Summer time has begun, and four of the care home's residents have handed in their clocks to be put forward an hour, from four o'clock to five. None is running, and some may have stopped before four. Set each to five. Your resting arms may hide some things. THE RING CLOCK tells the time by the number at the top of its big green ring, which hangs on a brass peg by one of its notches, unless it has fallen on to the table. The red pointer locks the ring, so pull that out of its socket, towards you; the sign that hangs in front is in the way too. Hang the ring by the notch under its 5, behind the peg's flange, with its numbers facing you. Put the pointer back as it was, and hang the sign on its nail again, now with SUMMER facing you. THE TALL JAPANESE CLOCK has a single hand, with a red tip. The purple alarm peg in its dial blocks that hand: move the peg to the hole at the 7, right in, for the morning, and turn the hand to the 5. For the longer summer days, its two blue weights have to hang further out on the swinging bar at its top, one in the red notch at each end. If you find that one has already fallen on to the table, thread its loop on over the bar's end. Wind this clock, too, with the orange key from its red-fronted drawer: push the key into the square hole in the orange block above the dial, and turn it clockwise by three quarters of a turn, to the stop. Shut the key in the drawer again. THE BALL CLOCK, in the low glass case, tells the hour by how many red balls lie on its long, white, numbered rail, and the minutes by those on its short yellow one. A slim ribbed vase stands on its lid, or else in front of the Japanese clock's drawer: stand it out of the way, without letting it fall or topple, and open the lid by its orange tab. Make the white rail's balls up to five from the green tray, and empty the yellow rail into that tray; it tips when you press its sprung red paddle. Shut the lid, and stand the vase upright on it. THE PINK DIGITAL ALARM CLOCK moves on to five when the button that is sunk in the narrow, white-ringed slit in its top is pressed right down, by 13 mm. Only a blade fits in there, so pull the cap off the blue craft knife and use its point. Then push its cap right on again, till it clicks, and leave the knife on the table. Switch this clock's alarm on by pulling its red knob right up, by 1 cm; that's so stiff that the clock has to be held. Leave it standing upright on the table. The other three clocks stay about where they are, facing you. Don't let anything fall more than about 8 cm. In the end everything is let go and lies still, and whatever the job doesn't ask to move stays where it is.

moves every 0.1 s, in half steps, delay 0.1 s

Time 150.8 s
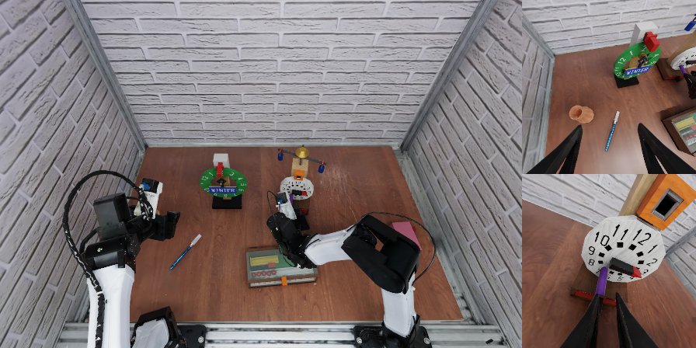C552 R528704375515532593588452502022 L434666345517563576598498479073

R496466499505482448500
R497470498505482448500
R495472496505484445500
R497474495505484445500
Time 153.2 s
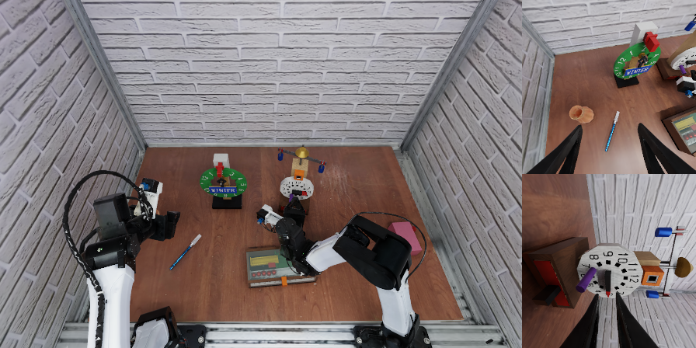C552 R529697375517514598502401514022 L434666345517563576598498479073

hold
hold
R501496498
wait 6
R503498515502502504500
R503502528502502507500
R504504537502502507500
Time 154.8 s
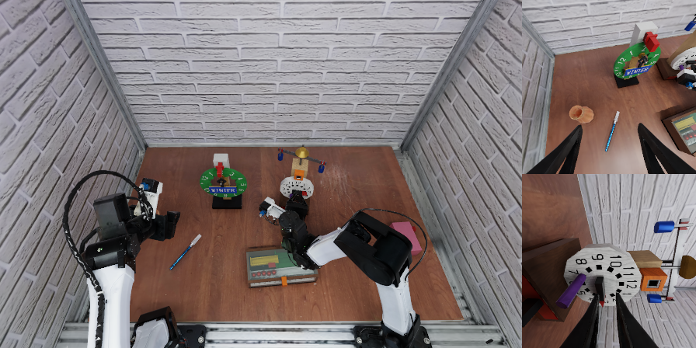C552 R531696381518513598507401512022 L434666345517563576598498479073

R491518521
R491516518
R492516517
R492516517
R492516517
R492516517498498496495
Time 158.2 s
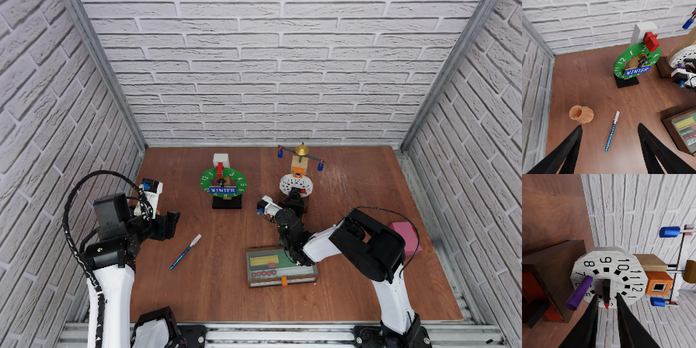C552 R530697383519513597505401513024 L434666345517563576598498479073

R496502492
R496504492
R497506495
R498508496
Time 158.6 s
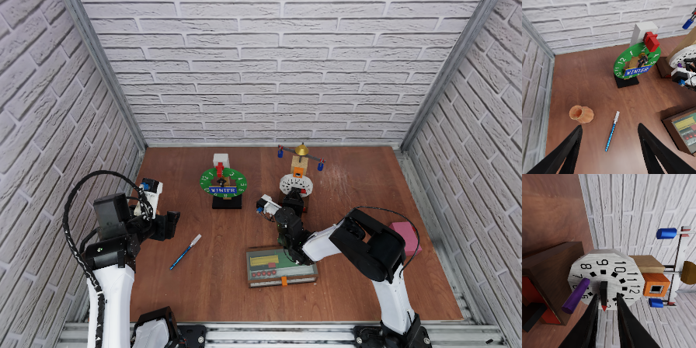C552 R529696384519513597505401512024 L434666345517563576598498479073

R498510493
R497510490
R494510488
R494510488
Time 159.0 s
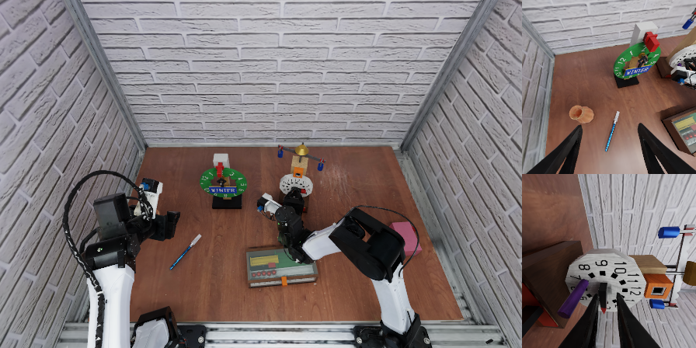C552 R530697385520513597505401512024 L434666345517563576598498479073

R494510488
R494508488
R494508488
R497508490
R500506490
R499506492
R502506491
R504504495
R504502498
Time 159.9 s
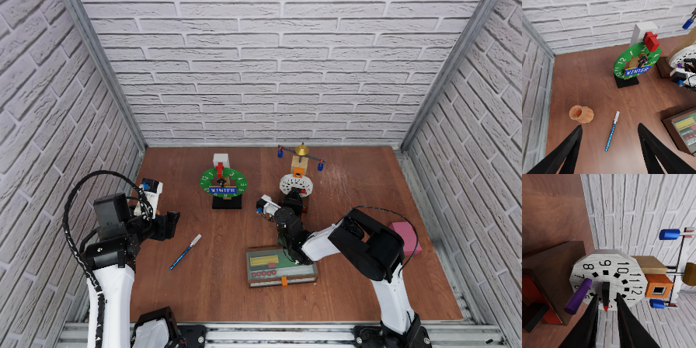C552 R529698384520513597504401513024 L434666345517563576598498479073

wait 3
R500500503
R501500506
R501500508502500501500
R501500511
R500500513
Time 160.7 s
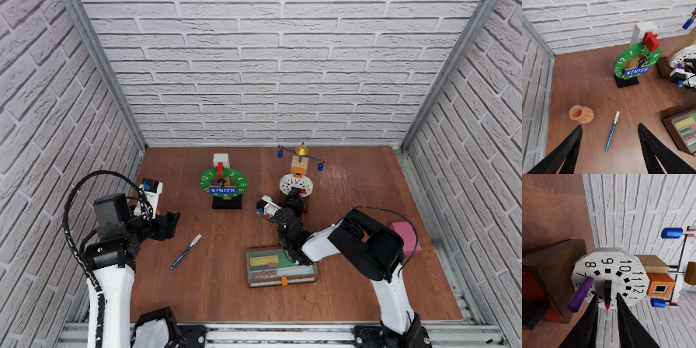C552 R530699384520514597503401513024 L434666345517563576598498479073

R498494516503498505500
R498490519505498507500
R498488522504498508500
R497486520505498509500
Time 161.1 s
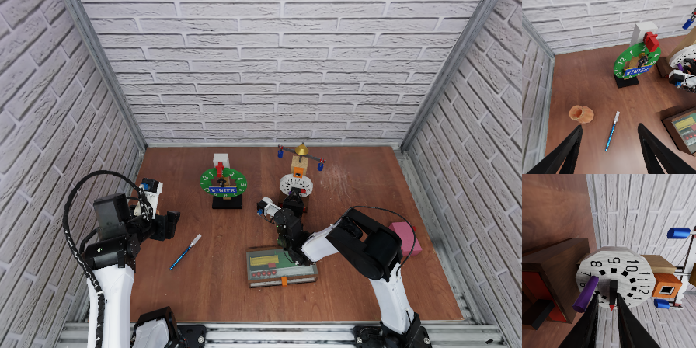C552 R530700384521514597502401514024 L434666345517563576598498479073

R495486519505498507500
R495486519505498507495
R495486519504498508495
R495486519505498507494
R498490516503498505494
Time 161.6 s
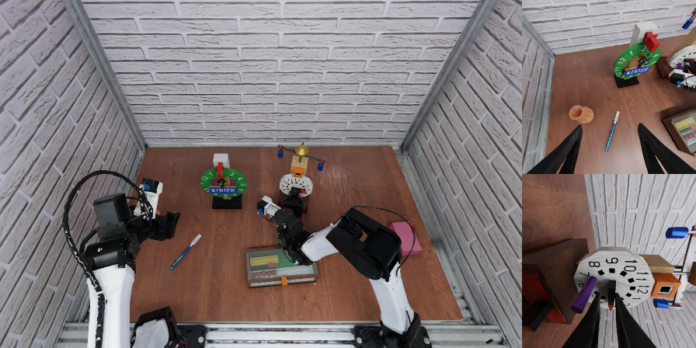C552 R530699384521514597503401513019 L434666345517563576598498479073

R499490514503498505494
R501494508502498504494
R502496507502498504495
R502498504500500503495
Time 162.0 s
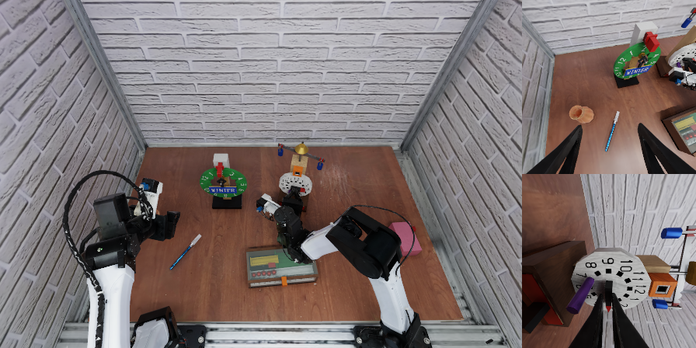C552 R529698386520513597505401512009 L434666345517563576598498479073

R502500504500500500495
R502504501498500499495
R503506500
R504508498
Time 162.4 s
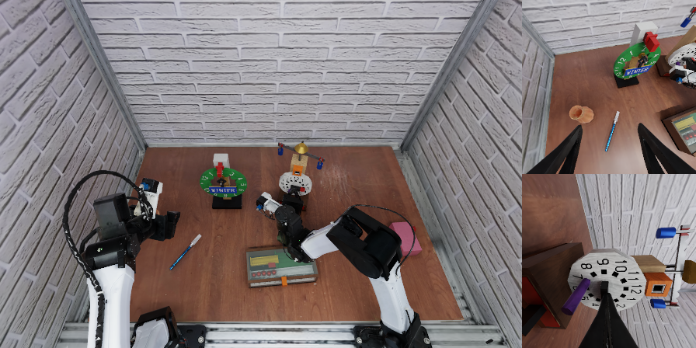C552 R529697386520512597507401511000 L434666345517563576598498479073

R504508498
R504508498497500498507
R504508495
R505508491
R504508488
R505508484
R506508482
R507508478
R501494483
R492484484505500504500
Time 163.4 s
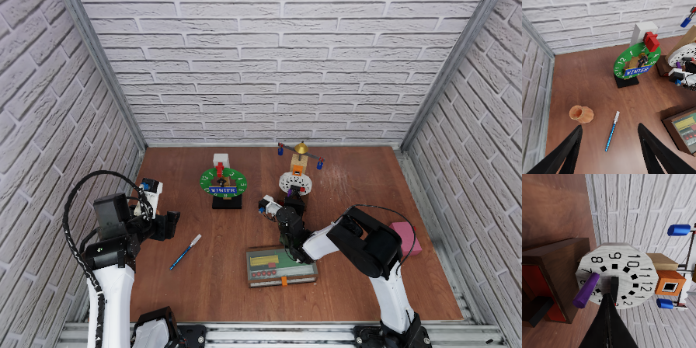C552 R531701385520515597503401515000 L434666345517563576598498479073

R490478487506500505500
R490478487507500508500
R490478487507500508500
R490478487508500506500
R491478488506500505500
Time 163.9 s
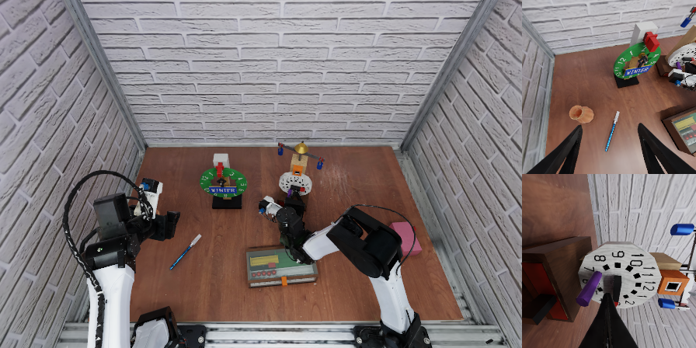C552 R531701385520515597503401515000 L434666345517563576598498479073

R493476489506500505500
R493476492506500505500
R500480497506502505500
R503488500
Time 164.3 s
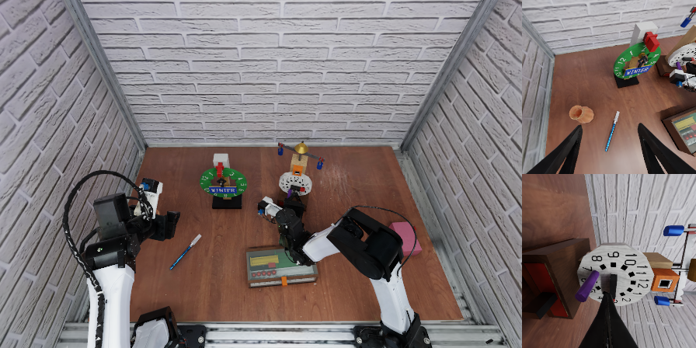C552 R530698384519513597505401513000 L434666345517563576598498479073

hold
hold
hold
hold
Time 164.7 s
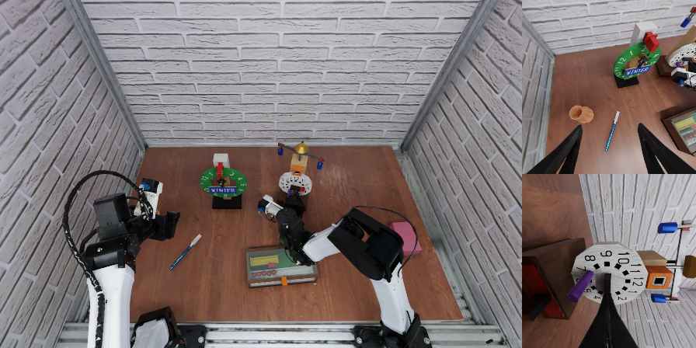C552 R531698384520513597506401512000 L434666345517563576598498479073

R497502490499500502500
R496500482498500506500
R496496482500502523500
R500494487500504538500
R504496495500506548500
R508502496499506553500
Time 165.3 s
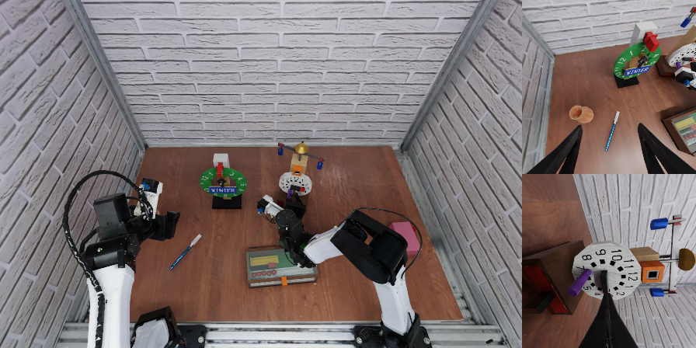C552 R530696382519514597520403510000 L434666345517563576598498479073

R505508497498506554500
R505510497498506554500
R504510498497504556500
R503508500497504556500
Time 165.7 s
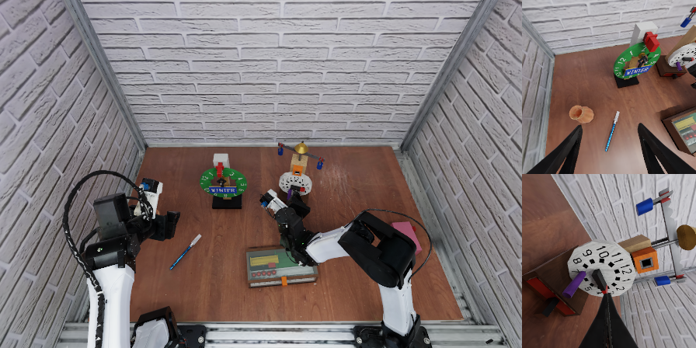C552 R531694381519517597545411507000 L434666345517563576598498479073

R501508498497502559500
R501510498497504559500
R503512500495504558500
R504512501495504558500
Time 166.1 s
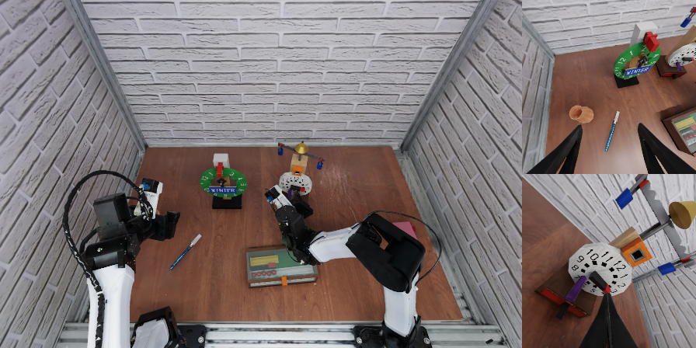C552 R530693380516521596569427504000 L434666345517563576598498479073

R506510502495504558500
R506510502495504558500
R504510501495504558500
R504510501497504556500
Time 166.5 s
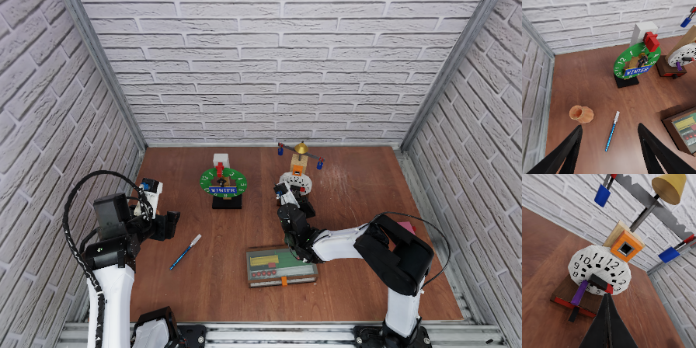C552 R531692380513524596586449501000 L434666345517563576598498479073

R506510499497502556500
R504508501497502559500
R504506501497504559500
R502504501497504559500
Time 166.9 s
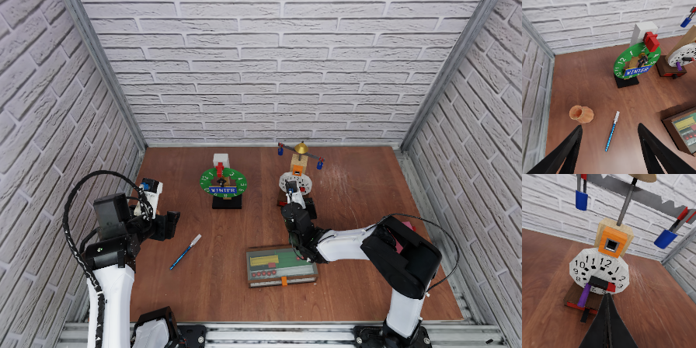C552 R532691380509526596597475498000 L434666345517563576598498479073

R502508507496502550500
R503514512496502540500
R504518518495500526500
R500518520496498515500
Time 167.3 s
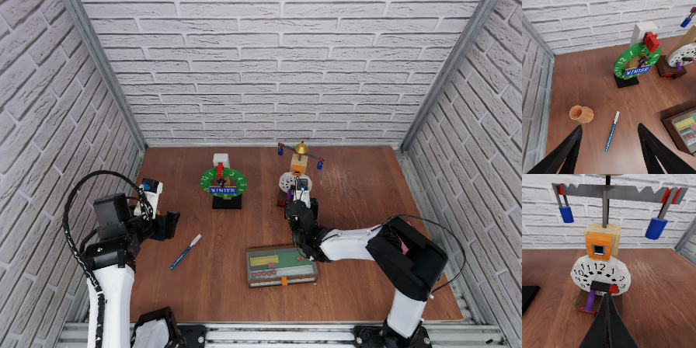C552 R532690381505527596600497495000 L434666345517563576598498479073

R495520522495498506500
R495518519495498503500
R492518517
R493518515
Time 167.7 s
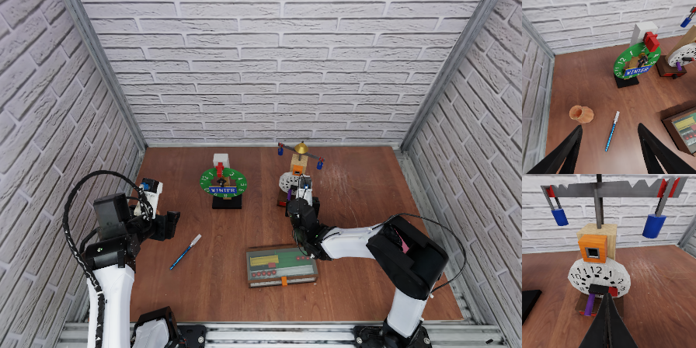C552 R533690382505527596600500495000 L434666345517563576598498479073

R493520512
R493520512
R494520511
R495518509
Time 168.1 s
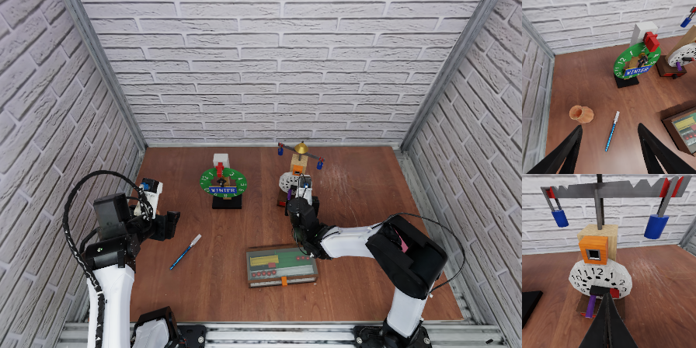C552 R532691383504527596600501495000 L434666345517563576598498479073

R499514504
R499508502
hold
hold
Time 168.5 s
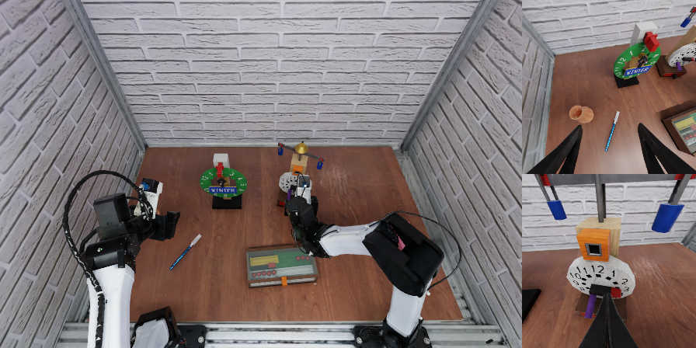C552 R532693383504529595600500496000 L434666345517563576598498479073

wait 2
R502500504
R504500511
R506500515
R505500517
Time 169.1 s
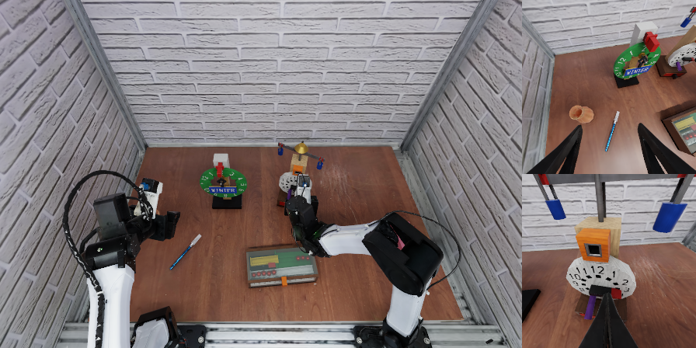C552 R533693385504530595600500496000 L434666345517563576598498479073

R503500515
R502500514
R501502511
R501504508
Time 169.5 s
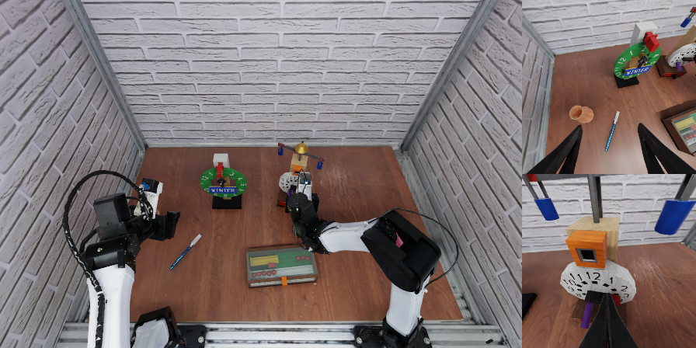C552 R533694387504530595600501495000 L434666345517563576598498479073

R501504506
R499504504
R498502503
R499506502
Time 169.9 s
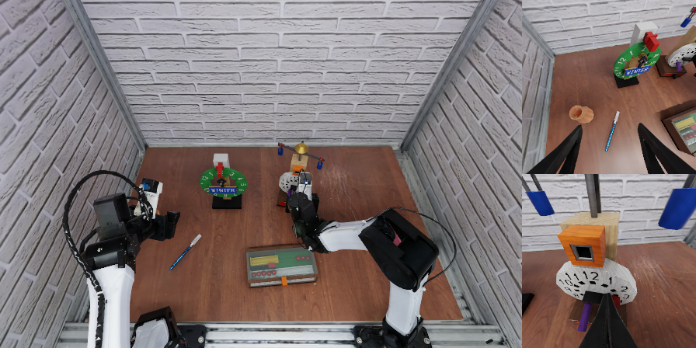C552 R533695387504530595600501495000 L434666345517563576598498479073

R499508502
R500512500
R500514500
R501516498
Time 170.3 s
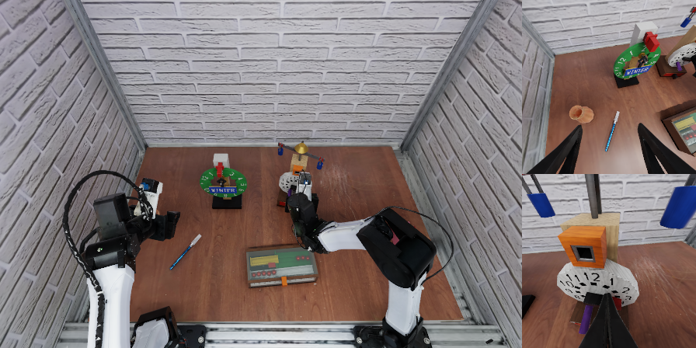C552 R533695388504529596600502495000 L434666345517563576598498479073

R502520497
R502522497
R502520497498498496500
R502520494497498495500
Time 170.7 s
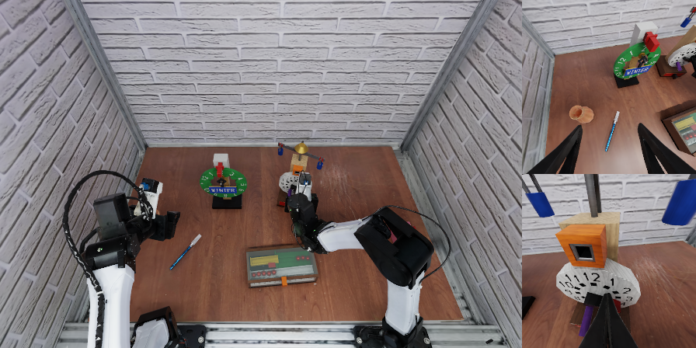C552 R533696388504528596600503495000 L434666345517563576598498479073

R502516494497498495500
R502516494497498495500
R502516494497498495500
R502516494497498495500
R502514494497498495500
R502514494497498495500
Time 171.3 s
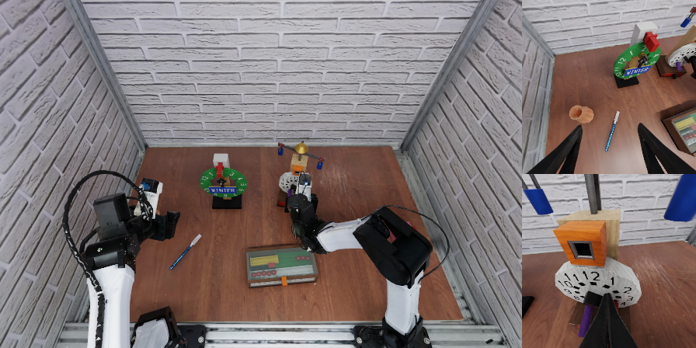C552 R533696388504528596600502495000 L434666345517563576598498479073

R502512494
R501510496
R500504497
hold
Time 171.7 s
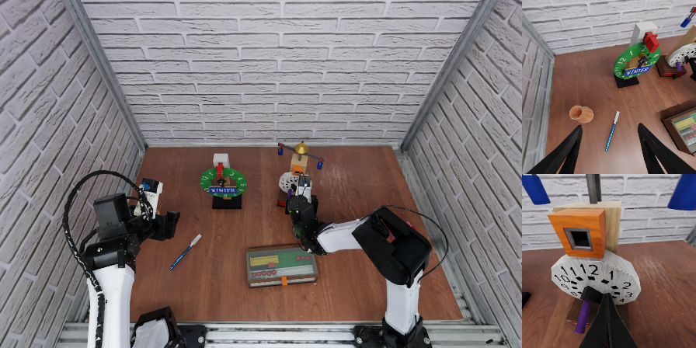C552 R533698388504530595600500496000 L434666345517563576598498479073

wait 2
R500500500
R500502500
R500504500
R500506500
R500508500
R500508500
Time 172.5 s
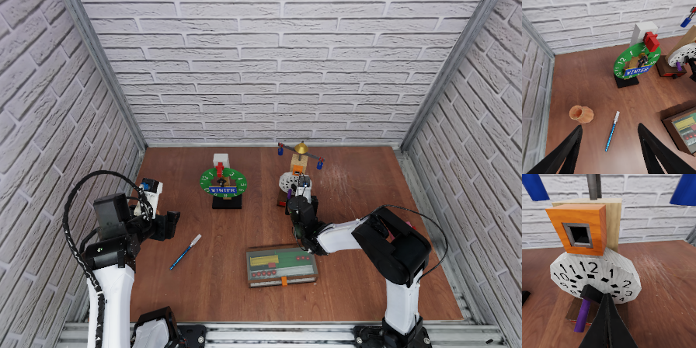C552 R533699387504530595600500496000 L434666345517563576598498479073

R499504502
hold
R498494503
R498492503505500504500
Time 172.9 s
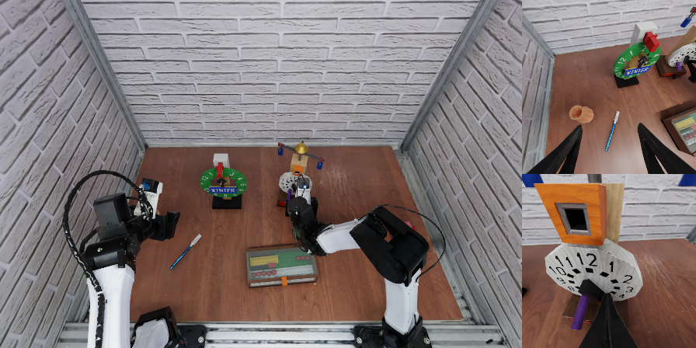C552 R533701387504531595600499496000 L434666345517563576598498479073

R498490503505500504500
R498490503
R498490503
R499492502
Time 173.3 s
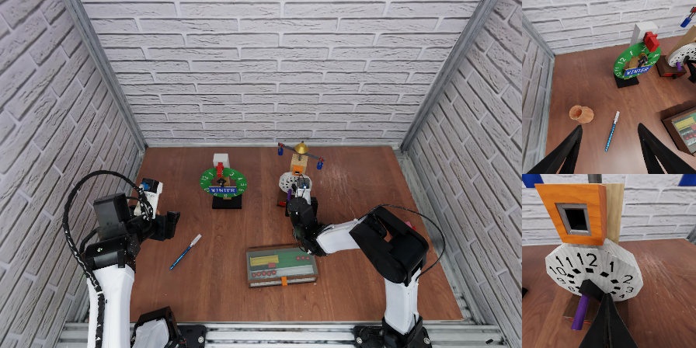C552 R533701387504531595600499496000 L434666345517563576598498479073

R499492502
R500496500
hold
hold
